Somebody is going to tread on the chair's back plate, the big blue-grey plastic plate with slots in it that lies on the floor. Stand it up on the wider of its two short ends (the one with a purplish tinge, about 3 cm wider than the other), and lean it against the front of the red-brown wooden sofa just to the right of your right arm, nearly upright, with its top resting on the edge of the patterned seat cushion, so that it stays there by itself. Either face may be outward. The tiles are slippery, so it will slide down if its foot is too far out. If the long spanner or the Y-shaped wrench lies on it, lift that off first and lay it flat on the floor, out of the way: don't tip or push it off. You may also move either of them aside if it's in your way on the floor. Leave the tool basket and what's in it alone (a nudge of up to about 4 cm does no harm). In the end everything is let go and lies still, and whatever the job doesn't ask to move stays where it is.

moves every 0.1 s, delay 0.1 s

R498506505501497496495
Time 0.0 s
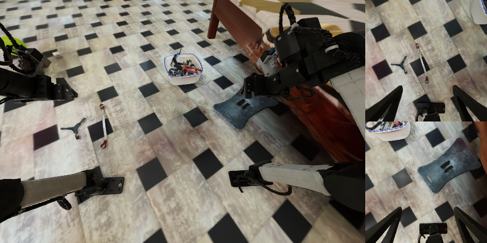C560 R571583329501588547600497504094 L396582321498588547600498508094

R496512511502493492500
R492527521505486483488
R487536529508480475490
R483545534511475468483
R483544537515472464487
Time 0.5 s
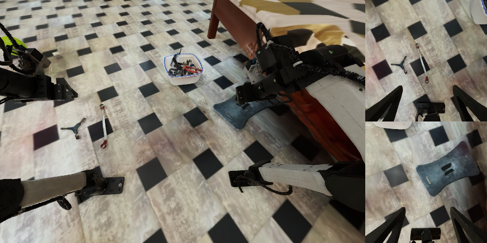C560 R568595332507588547597482518078 L396582321498588547600498508094

R484544533517471462481
R484543529518471461487
R486539521518473460481
R488536515519474459487
R492532507519477460482
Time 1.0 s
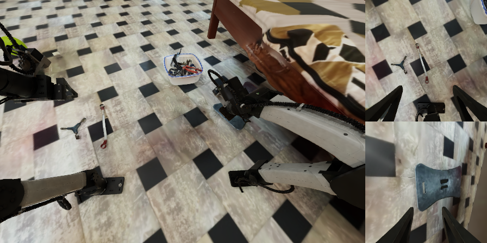C560 R562619337524576561563440549048 L396582321498588547600498508094

R497529502519479462488
R500521506516486472492
R502516510514492481500
R501508515512497490500
R500506514510499495500
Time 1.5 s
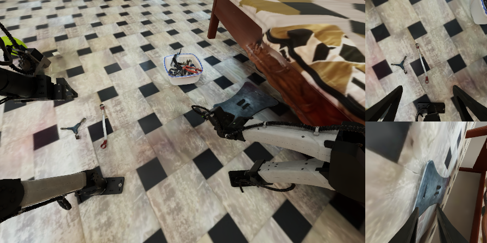C560 R562636336533558575522418553032 L396582321498588547600498508094

R499500510508500497500
R501496507506501498500
R502495504505501498500
R504496503503502498500
R505497501502502498500
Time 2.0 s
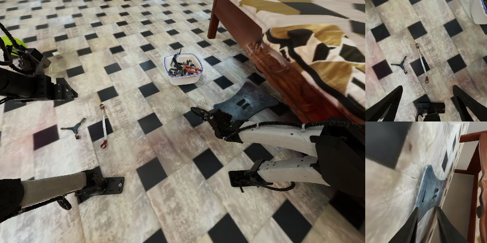C560 R560637339531553579520415549032 L396582321498588547600498508094

R505498501502502497500
R504498500502502497500
R504498500502502497500
R505498501502502498500
R505498501502502498500
R505498501502502498500
R504498500502502497500
R504498500502502497500
R504498500502502497500
R505498501502502498500
R507504504502502498500
R507510506
R508518509
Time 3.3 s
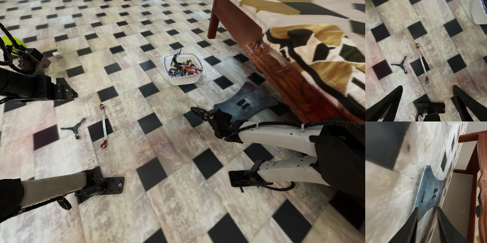C560 R560638339532552579519414548032 L396582321498588547600498508094

R509523513
R508524516
R504523517
R501519517502499502500
R499515516503498503500
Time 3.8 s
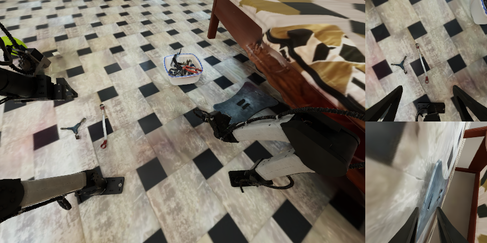C560 R565648343536552578517414549032 L396582321498588547600498508094

R500512516503498503500
R501510517502498503500
R503506520501498502500
R504504521
R504504523
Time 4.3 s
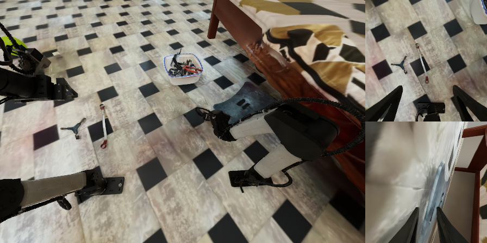C560 R567652349536549579519413546032 L396582321498588547600498508094

R503504523498497501500
R502504522498497501500
R503504521498497501500
R501504515498497500500
R499504510498497500500
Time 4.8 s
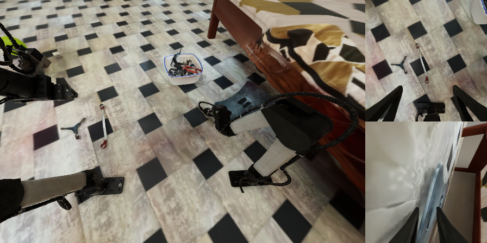C560 R570652356536549579519413545032 L396582321498588547600498508094

R498504505498497500468
R498504504498498501468
R499503504498498500482
R500514496492497499488
R500514496493497499488
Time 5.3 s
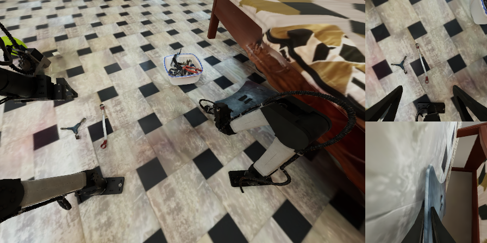C560 R570649359536545582520411541012 L396582321498588547600498508094

R500514496493497499488
R494508498496498498490
R488503499499499496490
R481489500507501493490
R475475502515502490490
R474468503519502490490
R477465506520503492490
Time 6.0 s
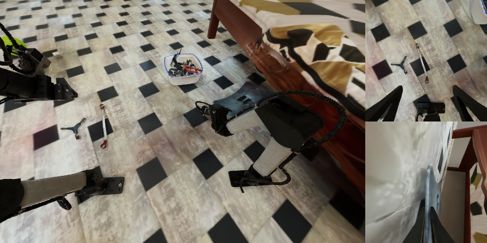C560 R566647359539537584513407535010 L396582321498588547600498508094

R480469507517503495491
R481472508514503496492
R485480506509502498494
R489486504506501499494
R492489503504500499494
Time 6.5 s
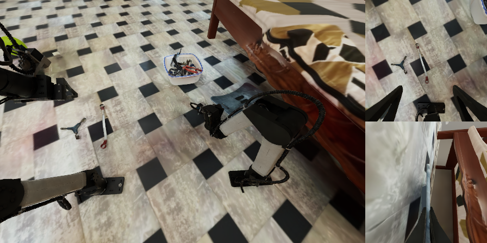C560 R560640360544521587507402520006 L396582321498588547600498508094

R493489503504501499494
R494488503504501499494
R494488503504501500494
R494488503504501500494
R494488504504501500494
R494488504504501500494
R494488503504501500494
R494488503504501500494
R494488503504501500494
R494488504504501500494
R489488505504501500494
R485489506504503499494
R478490508503505499494
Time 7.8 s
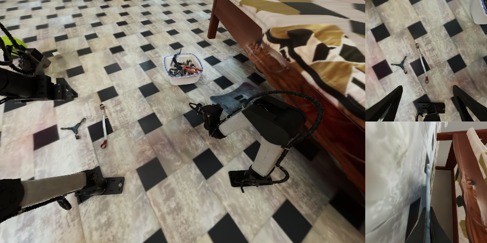C560 R558640361543521588507402519006 L396582321498588547600498508094

R475491509503507499494
R475492508502509498494
R477494506501511497494
R481495504500512496494
R484496502500512495494
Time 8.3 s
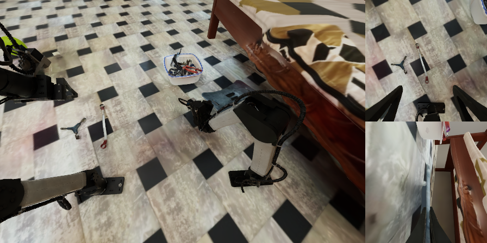C560 R545638366544521588512402517006 L396582321498588547600498508094

R488497500500512494494
R490498499500511493494
R493499498499510493494
R494500497498509493494
R497503496496507494494
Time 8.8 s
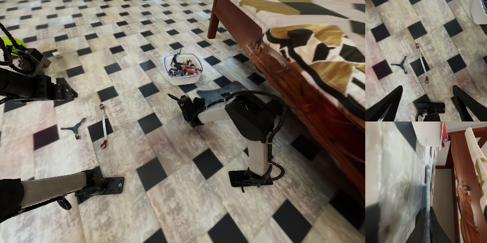C560 R536638370550521584514402516006 L396582321498588547600498508094

R499506495495506495494
R500510493492505496494
R500515493490504497494
R499522493487503500514
R498529493484502502500
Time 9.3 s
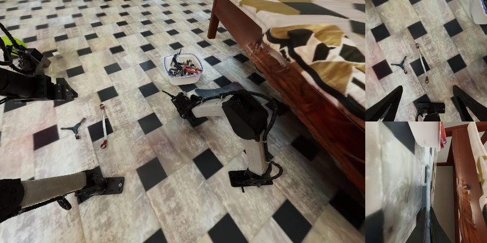C560 R532637372555524580518403517007 L396582321498588547600498508094

R495535493480502504516
R493532494481502506506
R493526495483503507511
R495522494484504506508
R498518494488504503500
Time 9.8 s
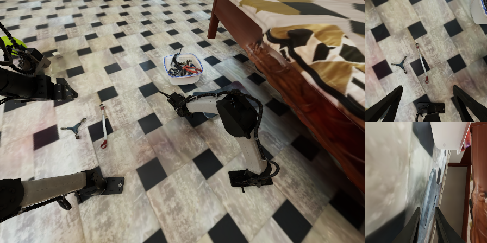C560 R528645373552542574526409533029 L396582321498588547600498508094

R501515494490504501500
R505514492492503499500
R506514492493503498500
R501513484494502497500
R494511477494502498500
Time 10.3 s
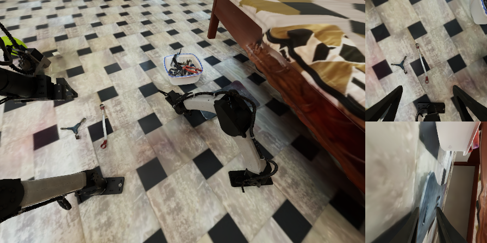C560 R525647373552548571531412537031 L396582321498588547600498508094

R488507467495500498500
R484503459495499498500
R494488457495495497500
R505472460496492497500
R523462466494490499500
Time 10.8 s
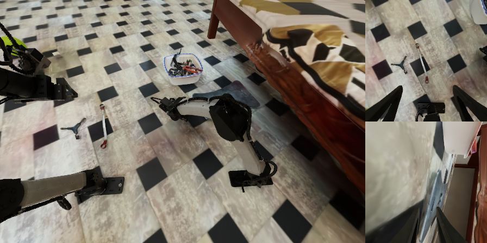C560 R519647362549549572528413541031 L396582321498588547600498508094

R528454476493488503500
R532464483491485507500
R536481487487482507500
R539496487487478506500
R536502487488475507500
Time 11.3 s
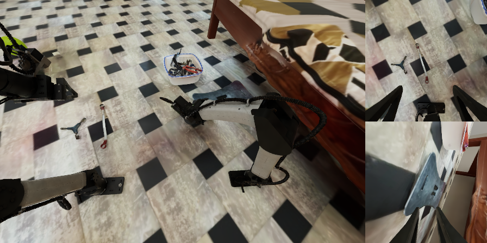C560 R532635351535558574522418553031 L396582321498588547600498508094

R528502482493471507500
R520499481498468508500
R515498478504465507500
R513498477508464505500
R508497478512466504500
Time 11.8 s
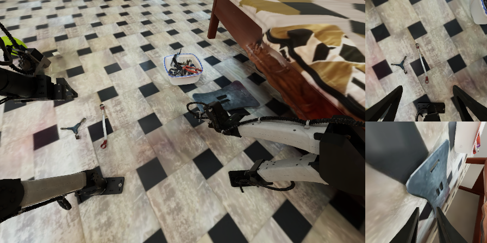C560 R550637340509565576507424564031 L396582321498588547600498508094

R503495481514468503500
R496492487514473502500
R493491490513478502500
R490490496509484503500
R491492499506490504500
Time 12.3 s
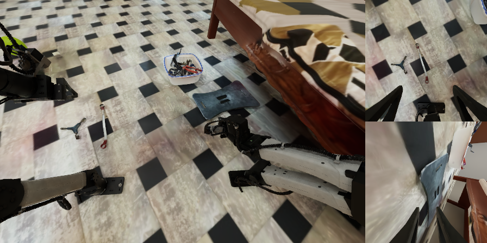C560 R556639332486555582487416553031 L396582321498588547600498508094

R491493501503493504500
R493495499502495504500
R495498498501497503500
R496498498501497504500
R497498498501498504500
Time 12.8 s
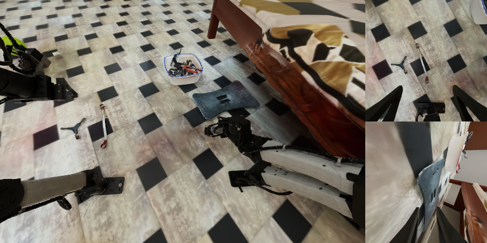C560 R554637333482552583485415550031 L396582321498588547600498508094

R497498498500498504500
R497498498500498504500
R497498498500498504500
R497498498500498504500
R497498498500498504500
R497499498500498504500
R498500498500498503500
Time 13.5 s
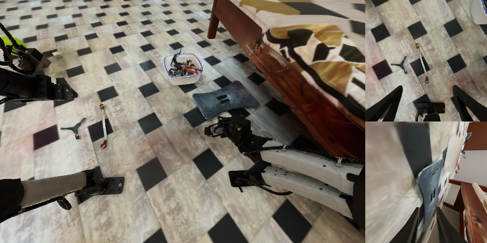C560 R554637332481551584485414549031 L396582321498588547600498508094

R498501499
hold
hold
hold
hold
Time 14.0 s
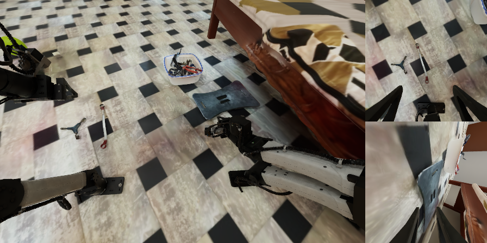C560 R553637332479551583485414549031 L396582321498588547600498508094

hold
hold
hold
hold
R501504503
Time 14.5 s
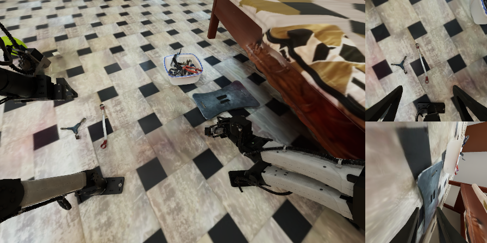C560 R553637332478551583486414549031 L396582321498588547600498508094

R502509507
R502516512
R501520515500498500500
R500518517501497500500
R498514518503496501500
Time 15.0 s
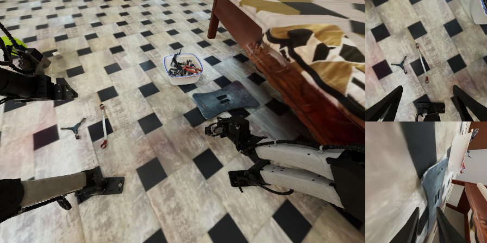C560 R556644335480554582487416552031 L396582321498588547600498508094

R495510518504495501500
R495509517505495501500
R494507514505496500500
R493505512504496500500
R492504511504497500500
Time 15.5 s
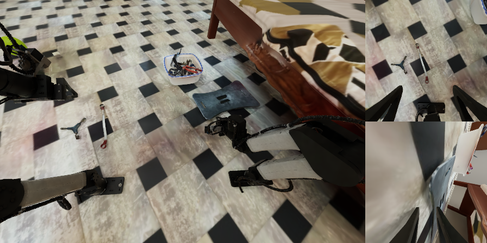C560 R556651341478554582486416552031 L396582321498588547600498508094

R493504512503498500500
R492502517503498500500
R491502522
R491502525
R490502525
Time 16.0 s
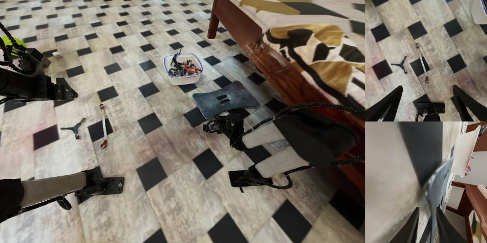C560 R554652346477550583487414549031 L396582321498588547600498508094

R490502523
R491503522
R494505515498499497500
R496504510498499498500
R498503506499499498469
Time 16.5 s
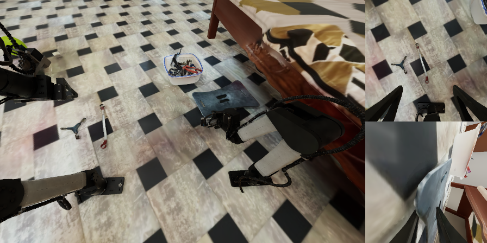C560 R552652353476550583487413548031 L396582321498588547600498508094

R498503505499499498469
R498502506499500498484
R501510501495500497486
R502514498494501497487
R502515497493501497487
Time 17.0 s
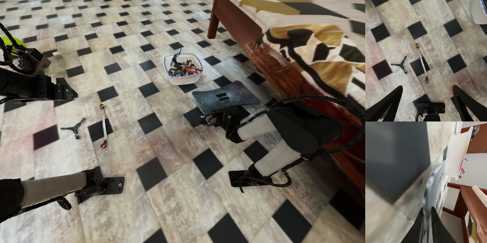C560 R551649355474545585487411544013 L396582321498588547600498508094

R502515497493501497490
R502512497493501497490
R501508496492501497490
R501494492496501502490
R501481488501502506490
R502481484504502510489
R503488481505502512492
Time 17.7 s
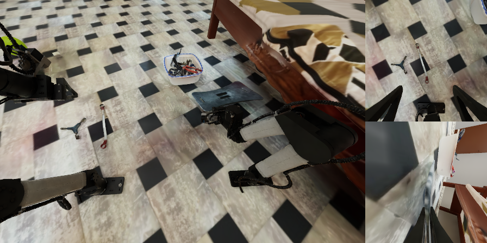C560 R551641355473538588491408537007 L396582321498588547600498508094

R502485486506503514493
R500474491507504516494
R498472496505503515494
R497474499503503512494
R496483500502502509494
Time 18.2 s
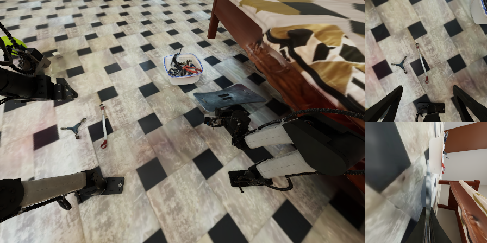C560 R553635350471529591501405530006 L396582321498588547600498508094

R496490500501501505494
R496493500501501503494
R496494500501501503494
R496494500501501503494
R496493500501501503494
R496493500501501503494
R496494500501501503494
R496494500501501503494
R496494500501501503494
R496494500501500503494
R495494500501500503494
R496494500501500503494
R496494500501501503494
R496491501500501504494
R496488501499501504494
R497483502498500505494
